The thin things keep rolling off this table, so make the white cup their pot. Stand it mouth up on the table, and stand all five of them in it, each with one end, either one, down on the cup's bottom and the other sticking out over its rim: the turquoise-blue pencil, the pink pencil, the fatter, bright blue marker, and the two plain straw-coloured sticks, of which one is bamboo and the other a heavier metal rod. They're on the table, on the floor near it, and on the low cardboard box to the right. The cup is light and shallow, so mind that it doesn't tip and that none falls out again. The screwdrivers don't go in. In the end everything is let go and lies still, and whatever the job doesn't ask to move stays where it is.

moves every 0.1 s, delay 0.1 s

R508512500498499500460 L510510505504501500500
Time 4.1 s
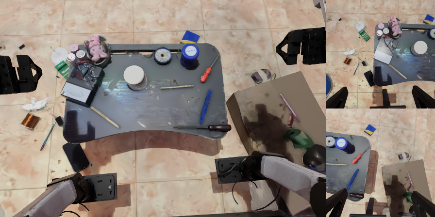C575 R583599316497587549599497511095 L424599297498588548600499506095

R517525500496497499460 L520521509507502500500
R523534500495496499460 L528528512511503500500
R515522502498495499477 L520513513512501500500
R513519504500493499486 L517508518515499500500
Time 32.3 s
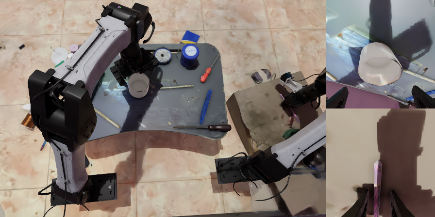C575 R649710315501600499589500546032 L484656319508599485585501553094

R497503497499500501468
R498503497499500501487
R497503497499500501493
R497503497499500501493
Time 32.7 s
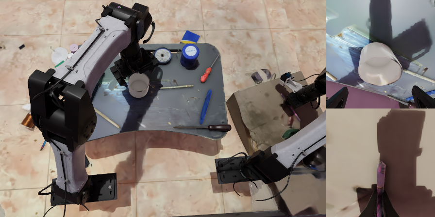C575 R649710315501600499589500546007 L484656319508599485585501553094

R497503497499500501493
R497503497
R497503497
R497503497
R497503497
R497503497
R497503497
R497503497
R497503497
R497503497
R497503497
R493494497 L486497494500494500460
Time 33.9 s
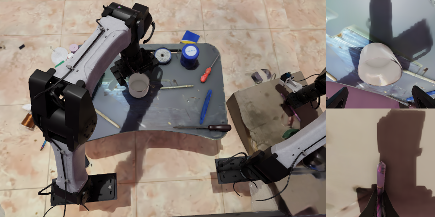C575 R649710315501600499589500546008 L484657319508599485585501553094

R489485498 L472495489500488501460
R486479497 L465492484500485501460
R478470498 L460481488504482500477
R474462504 L461477491507482500487
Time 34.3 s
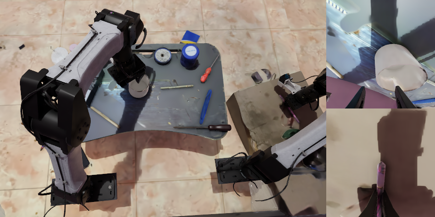C575 R646710312499600498589502546008 L476659314507598480579506561039

R475457509 L464479490506483500500
R476454513503502497493 L465484489505484501500
R473456512504502497493 L465487489504484502500
R468458510503503498493 L464487487504484502500
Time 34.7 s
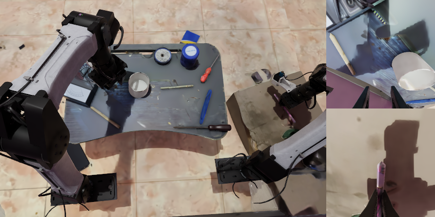C575 R635703312498600496588504548008 L465654310510598484566506575032

R476465509503503498493 L473488492504488501500
R477466510503503498493 L473489491504488501500
R474465510503504498493 L471492490504487502500
R467461509503503498493 L465494485503485502500
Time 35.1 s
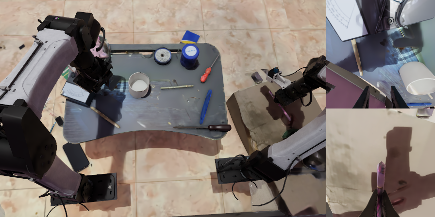C575 R626696312498600496588504548008 L455653307511598486555506583032

R474465510503503498493 L472493490504488502500
R474465509503504498493 L472495491504488502500
R472466507503504498493 L471499490504487502500
R465463506503504499493 L467501486503485502500
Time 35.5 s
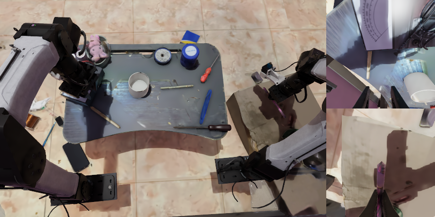C575 R616689314499600496588503548008 L446653303511599487543507590032

R473467506503503499493 L472499490504488503500
R473468507504504499493 L473500491505488503500
R469469505504505500493 L471503490505488503500
R461467505505504500493 L466506487504486503500
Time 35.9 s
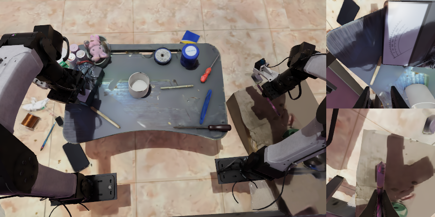C575 R608684315499600497587502549008 L438654300511599488531508595032

R469470507506504500493 L471503491504488503500
R469471507507505501493 L472503492504489503500
R467473506507505502493 L471503491504488503500
R459472506509504503493 L467505487504486503500
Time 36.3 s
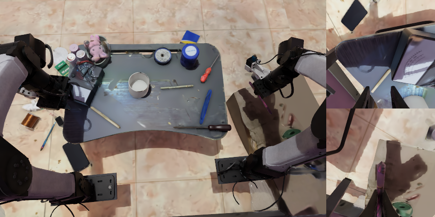C575 R597678315499600499587501548008 L429657296511599489517509598032

R467474507508504503493 L473503490504488504500
R468474508510505503493 L473503491504489504500
R465475509511506503493 L471504491504488504500
R457474509512505504493 L467506488503486504500
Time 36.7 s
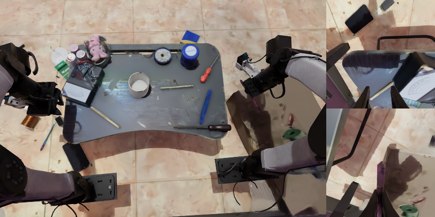C575 R585674315497600503588502548008 L419660292512599491502509600032

R466475512512505504493 L472504489503489504500
R467475513513506505493 L475507491503489504500
R465475513513506505493 L474511490502488504500
R457473514514505505493 L471515488502486504500
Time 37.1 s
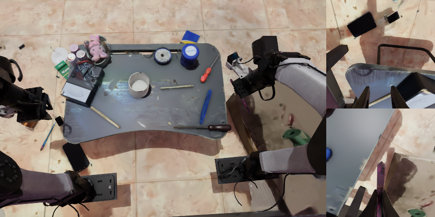C575 R573671314494599508588502548008 L410662288511599494488508599032

R465475515513505505493 L475513490501489504500
R466475515514506505493 L478519492501489503500
R464474515514506506493 L479523492501488503500
R456471515516505506493 L477528490500485503500
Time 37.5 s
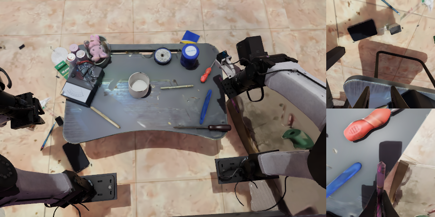C575 R562668315491599514588501547008 L403667285509599496475506596032

R466473516515505505493 L480522492500488503500
R467472517515506505493 L480524494501488504500
R465472517515507505493 L481527495501487504500
R457469517517506506493 L479533492501484504500
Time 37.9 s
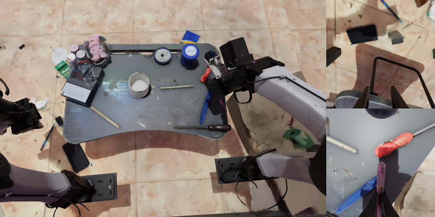C575 R550665315488597520588501547008 L397674283509600496462507592032

R465469519516506506493 L482527493501487503500
R465466522517507507493 L481526494501487504500
R462463524518507508493 L480527495502486505500
R452459524519506509493 L479532493501485504500
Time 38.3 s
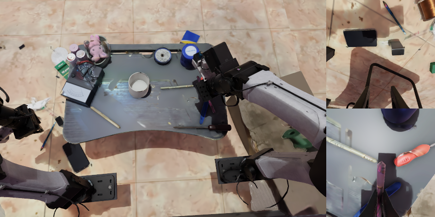C575 R540664314487596525588500547008 L392683281508600497449507586032

R459461524518506509493 L484526493500488504500
R460463524517507509493 L482526494501487504500
R459465523517507508493 L480527494501486505500
R451464522517506509493 L478533491501484504500
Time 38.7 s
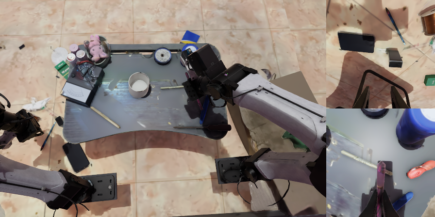C575 R529660315483593534589499546008 L387692279507600498438506578032

R459465522516505509493 L483526492500487503500
R459463522516506510493 L483525493500487504500
R457462522517507510493 L481526494501486505500
R448460521518506510493 L477531492501484505500
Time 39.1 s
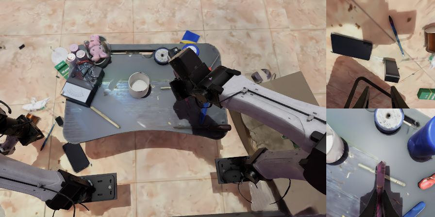C575 R518657316482590541589498546008 L383701277507600498428506569032

R457462520516506510493 L480524493501487504500
R458461520516506511493 L478523495501487505500
R457460520516507511493 L476523497501486506500
R450458519517506512493 L475528495500485505500
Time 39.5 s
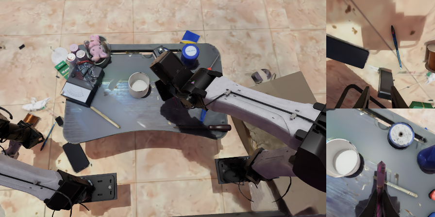C575 R506655318480586548589496545008 L378710274505600499419505558032

R456460517515505512493 L481524493500487504500
R463460517514506511493 L483520494500488504500
R468461517514506511493 L485516495500490504500
R467462516513505511493 L485515496500491504500
